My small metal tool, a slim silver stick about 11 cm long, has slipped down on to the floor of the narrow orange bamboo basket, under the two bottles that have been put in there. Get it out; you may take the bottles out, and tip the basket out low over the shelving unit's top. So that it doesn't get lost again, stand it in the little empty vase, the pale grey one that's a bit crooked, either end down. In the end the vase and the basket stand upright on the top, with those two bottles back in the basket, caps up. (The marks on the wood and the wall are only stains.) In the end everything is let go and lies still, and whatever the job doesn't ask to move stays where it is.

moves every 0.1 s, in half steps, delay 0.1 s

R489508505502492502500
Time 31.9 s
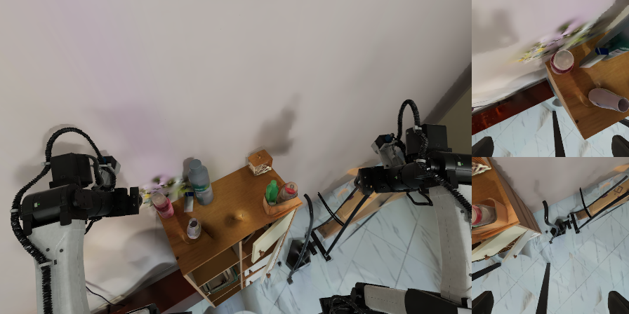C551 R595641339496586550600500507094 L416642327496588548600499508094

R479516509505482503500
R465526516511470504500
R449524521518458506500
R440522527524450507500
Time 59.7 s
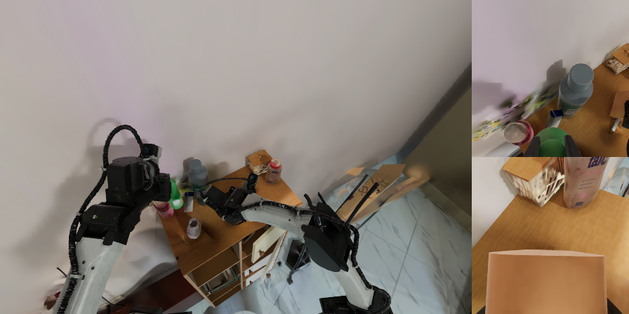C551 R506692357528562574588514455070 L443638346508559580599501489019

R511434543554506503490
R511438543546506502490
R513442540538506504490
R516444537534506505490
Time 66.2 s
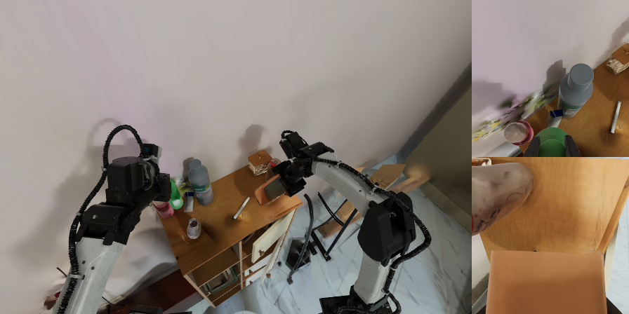C551 R536684363476595519551529419070 L443638346508560580599501489020

R499528478454490543490
R497526476456490542490
R495522479458490542490
R492524481458490544490
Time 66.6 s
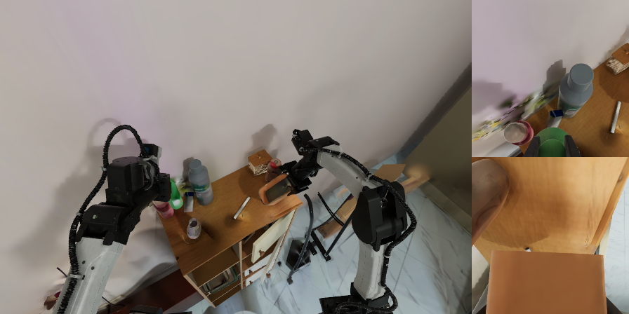C551 R540688364461592500546520414070 L443638346508560580599501489020

R491524479458492544490
R491526475458494544490
R491526475458494542490
R491524475458496544490
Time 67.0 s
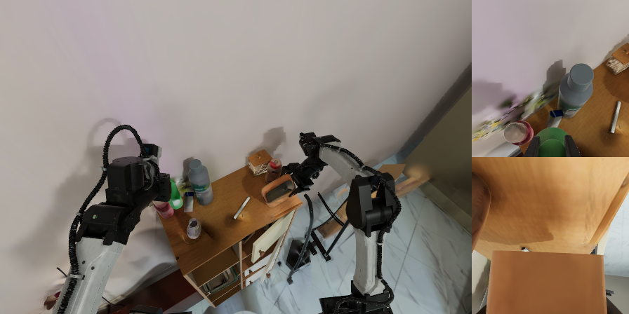C551 R542694366448584486544512411070 L443638346508560580599501489020

R489522478458496544490
R491532475464498541490 L528496504500506500490
R488538474467498536490 L557490508500512500490
R484536473475498528490 L580484511500518500490
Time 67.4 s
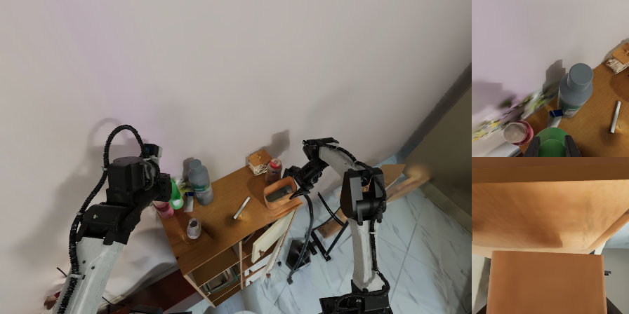C551 R544702367437573474543505410070 L445638347509560579599501488020

R482530475480498523490 L589474513502518498490
R483528479488500519490 L583464515503514497490
R486524481489498515490 L551468509503506497490
R488522480490498512490 L549470510504506499490
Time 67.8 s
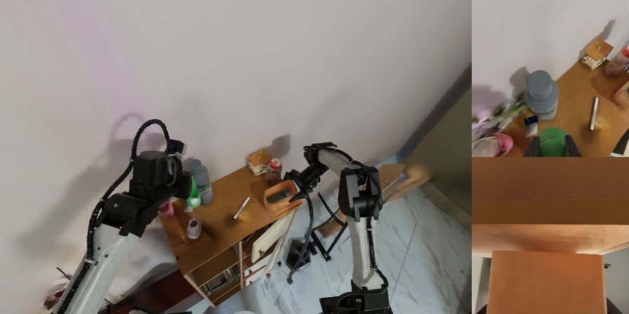C551 R544706366432568471542503409070 L461637349520561577597500474020

R489520480490498508490 L555474508502508500490
R491518479489498506490 L570470513504512499490
R491518479489498506490 L557474508503508497490
R491518479489498506490 L555476508502508498490
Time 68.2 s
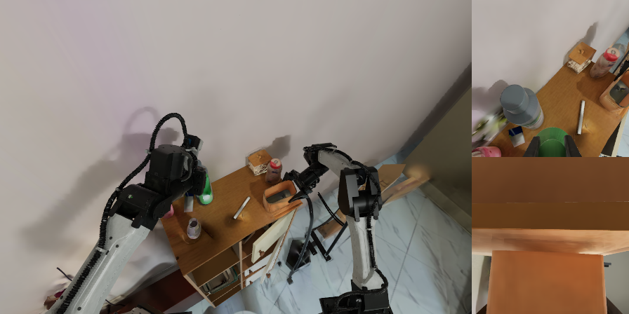C551 R543706366431566471542504409070 L471635350526561575594500467020

R494518481489498506490 L560472512504508499490
R496514482493498504490 L575466514504512499490
R499510488 L557472508503510497490
R500508490496498499522 L555478508502510498490
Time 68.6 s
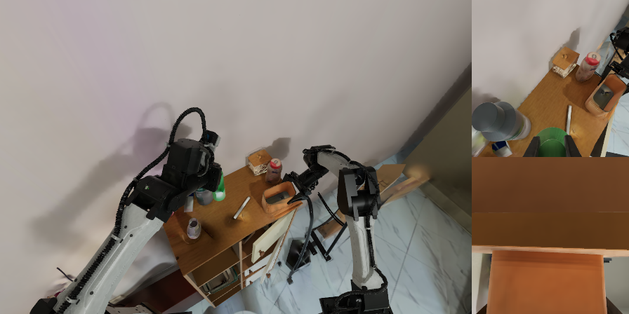C551 R542707365428563470541503409070 L483633352532561573591501460020

R500510490497498497522 L559480508502510498490
R500508492497498497520 L579478514502514498490
R499500496 L563482507502512498490
R499490504 L561488507502512498490
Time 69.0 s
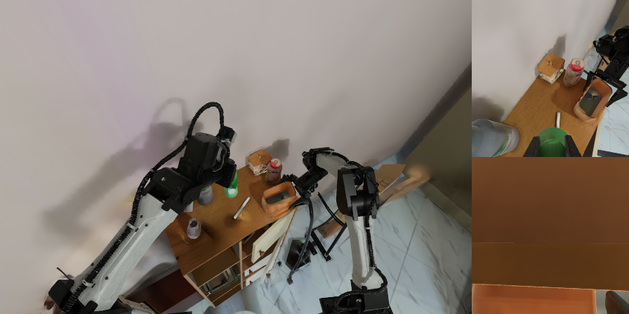C551 R542710363429563467542500409090 L494632354537561570588501453020

R501488504 L563490507502512498490
R499488504 L580486511503516497490
R499488504 L565488506503514497490
R503478505503502495500 L562500505502514500490
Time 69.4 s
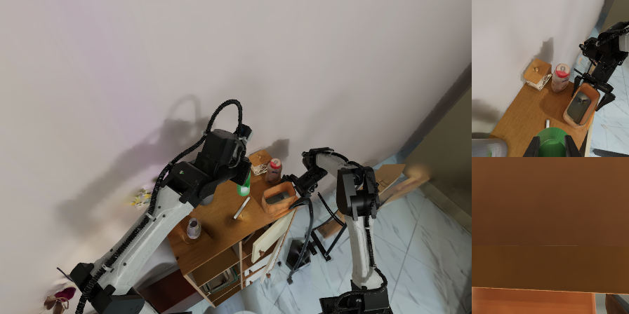C551 R542710363429563467543500409090 L504633356542561567585500447020

R505468505506502490500 L565504508503516497490
R508458507507502486500 L579504514505518497490
R510442508510504481500 L587518514505520497490
R512428510513504477500 L587526514507520496490
